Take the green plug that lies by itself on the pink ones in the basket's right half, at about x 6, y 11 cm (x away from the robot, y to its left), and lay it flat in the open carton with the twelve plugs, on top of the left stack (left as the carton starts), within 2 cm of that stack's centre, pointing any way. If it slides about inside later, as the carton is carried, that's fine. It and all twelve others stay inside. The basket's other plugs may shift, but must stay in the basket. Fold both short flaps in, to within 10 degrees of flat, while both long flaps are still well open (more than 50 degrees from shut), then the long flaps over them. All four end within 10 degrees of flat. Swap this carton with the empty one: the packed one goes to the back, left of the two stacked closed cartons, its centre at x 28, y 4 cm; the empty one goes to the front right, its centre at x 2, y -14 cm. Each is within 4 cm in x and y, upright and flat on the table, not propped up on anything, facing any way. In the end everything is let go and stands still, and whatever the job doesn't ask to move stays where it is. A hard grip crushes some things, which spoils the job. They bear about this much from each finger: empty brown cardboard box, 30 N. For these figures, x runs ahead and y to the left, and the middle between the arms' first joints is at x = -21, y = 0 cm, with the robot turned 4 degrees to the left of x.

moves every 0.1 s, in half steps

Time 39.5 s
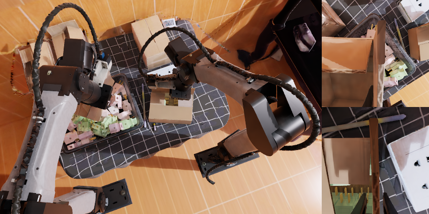C572 R511692329475597500506501600026 L456661312506597524594503466003

R503502499 L472512458498532499500
L477514456496530499500
L480516455495528496500
L475518451495526496500
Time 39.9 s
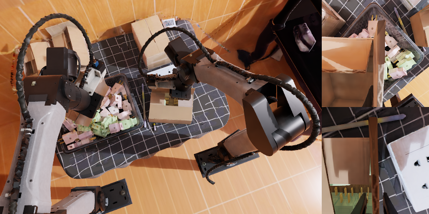C572 R511692329475597500506501600026 L450662307508597524590504456003

L486514461495520496500
L494512464495520496500
L497512467493518495500
L492514463493516495500
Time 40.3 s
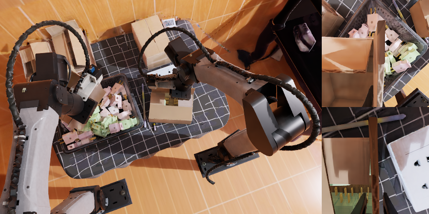C572 R511692329475597500506501600026 L447662304509597524586504449003

L494514464493514495500
L496514465493514495500
L497512467493514495500
L497512467493512495500
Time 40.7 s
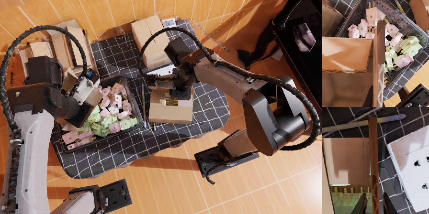C572 R511692329475597500506501600026 L444662302510597524584505445003

L500512470493510495500
L506512472494508494500
L508512477494506494500
L510512478494504494500
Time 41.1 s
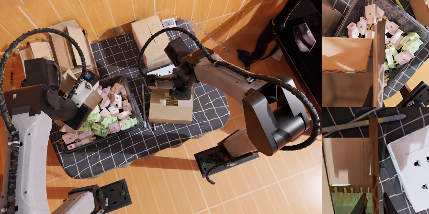C572 R511692329475597500506501600026 L443662301510597523582505443003

L509510480494502494500
L509510480494502494500
L508508484494502494500
L504506489
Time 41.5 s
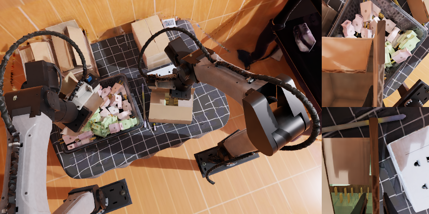C572 R511692329475597501506501600026 L444663299513597521582502442003

L502502494
hold
hold
hold
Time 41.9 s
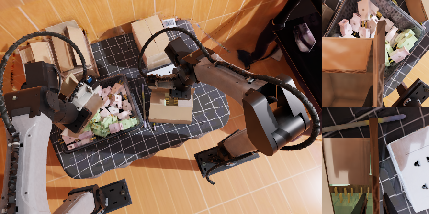C572 R511692329475597501506501600026 L445664298514597520581501442003

hold
R500500500498502499473
R500500500498500499473
R501502498498502499488
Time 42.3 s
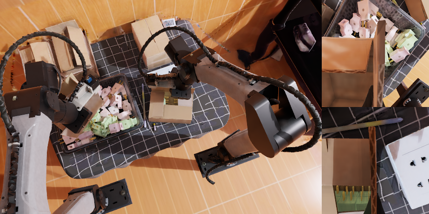C572 R511691329474597502505500600002 L445664298514597520581501442003

R502512494494502498500
R502512494
R502512494
R502512494
R502512494
R503496492
R501482492
R498462493
R496444494
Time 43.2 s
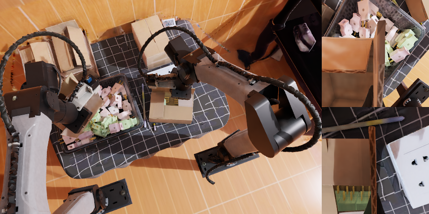C572 R512690328476597500505501600002 L445664298514597520581501442003

R487404500
R471366511502504505498
R468382514506502508498
R477420505503504510498
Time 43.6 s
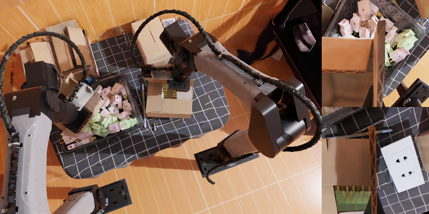C572 R509678331477597501505500600002 L445664298514597520581501442003

R494460492496504505498
R495470490496504505498
R490468499501504509498
R486466504503504510498
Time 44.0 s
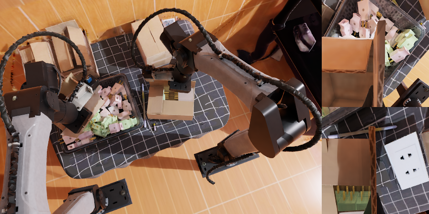C572 R510678329479598498506503600002 L445664298514597520581501442003

R485466505505502510498
R485470505505502510498
R489478502504500508498
R492490499
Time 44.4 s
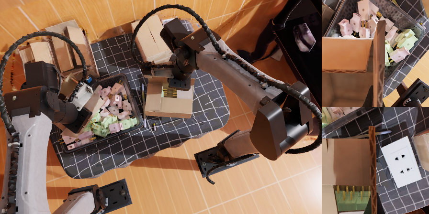C572 R509674330476597501507501600002 L445664298514597520581501442003

R494498498
R496500499
hold
hold
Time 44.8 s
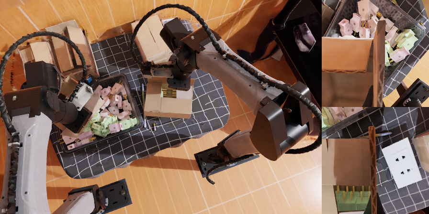C572 R509674330475597500507501600002 L445664298514597520581500442003

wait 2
R487494508500516500498
R474488514500534500498
R465482522502548501498
R465486528501558498498
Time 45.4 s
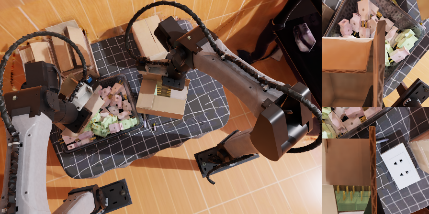C572 R504670330473596503519502598002 L445664298514597520581500442003

R469492534500562494498
R470494538500566494498
R471494541503566492498
R473494539503568492498
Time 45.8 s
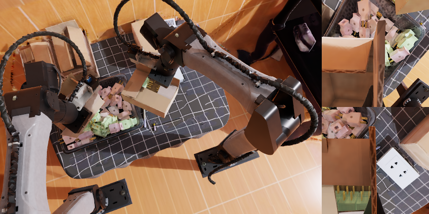C572 R497667333475596509545503589002 L445664298514597520581500442003

R475494542505568493498
R477494543505568493498
R478496545505568493498
R476496549505568493498
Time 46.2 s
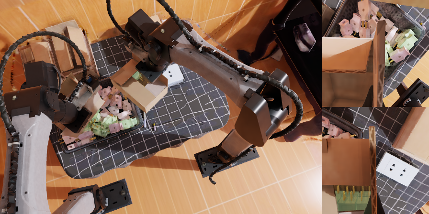C572 R492664336480597515569503573002 L444663298514597520581501442003

R474496555506564494498
R473496558506562494498
R470498566506556494498
R468498572508550494498
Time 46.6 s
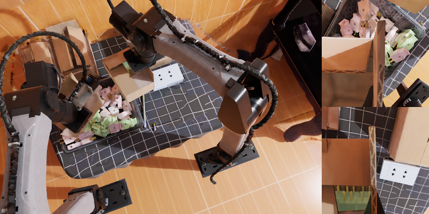C572 R485662343484597518585504552002 L444663298514597520581501442003

R468502578509546493498
R472506579509542493498
R473508582507542492498
R478510581507540492498
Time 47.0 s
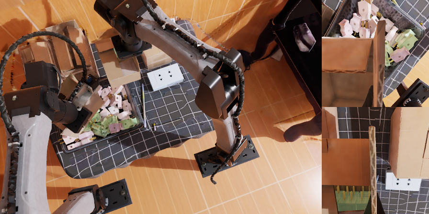C572 R476661353487597521593505536002 L444663298514597520581501442003

R493512563508530490498
R499516557508528490498
R506518555507528487498
R501516564508528490498
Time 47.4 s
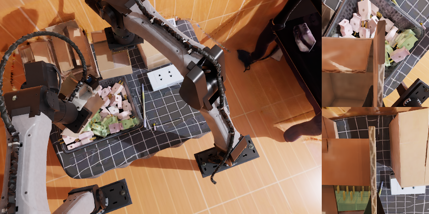C572 R472661359489597522597505526002 L444663298514597520581501442003

R506518555508522490498
R516524544508516488498
R518526538508512488498
R513522543510508491498
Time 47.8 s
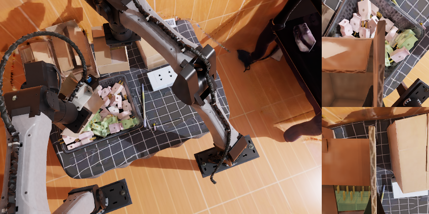C572 R471663362491597522598504520002 L444663298514597520581501442003

R509524548512508491498
R508526549512508491498
R509526548512506491498
R507524547512506491498
